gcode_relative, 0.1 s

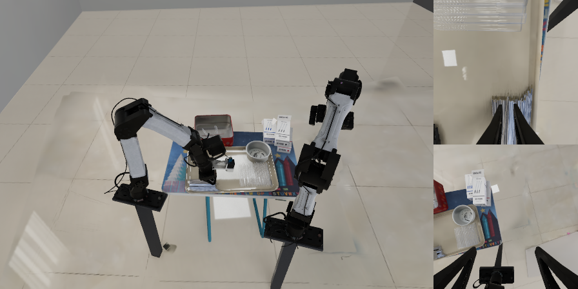R 275 -356 311, 49 -2 -87, 1 -100 2, 95. L 143 39 26, 9 -27 -96, -95 -31 0, 19. Camera -599 -182 953, 71 19 -68, 26 -96 0

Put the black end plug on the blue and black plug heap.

T2 G91 G1 X0.6 Y0.5 Z10.2 A-1.3 B-0.7 C0.6 S20.0
